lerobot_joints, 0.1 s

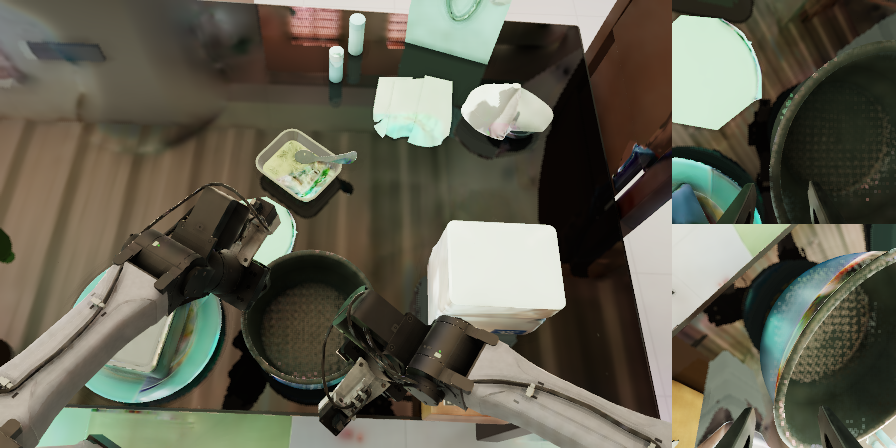R joints 57 83 63 -48 3 -86, 179 -36 128, 22 28 -93, 56 75 36, 46. L joints -28 84 64 -47 9 -2, 286 132 135, 26 -30 -92, -50 -86 14, 39. Camera 7 13 903, 44 0 -90, 3 -100 2
{"right_j1.pos": 57.4, "right_j2.pos": 83.1, "right_j3.pos": 62.6, "right_j4.pos": -48.0, "right_j5.pos": 2.8, "right_j6.pos": -86.1, "right_grip.pos": 50, "left_j1.pos": -28.4, "left_j2.pos": 83.9, "left_j3.pos": 64.3, "left_j4.pos": -47.4, "left_j5.pos": 8.8, "left_j6.pos": -1.6, "left_grip.pos": 42}

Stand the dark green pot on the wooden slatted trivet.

{"right_j1.pos": 57.5, "right_j2.pos": 80.6, "right_j3.pos": 66.3, "right_j4.pos": -54.9, "right_j5.pos": 2.5, "right_j6.pos": -85.9, "right_grip.pos": 50, "left_j1.pos": -27.0, "left_j2.pos": 82.0, "left_j3.pos": 68.2, "left_j4.pos": -55.1, "left_j5.pos": 9.2, "left_j6.pos": 0.5, "left_grip.pos": 44}
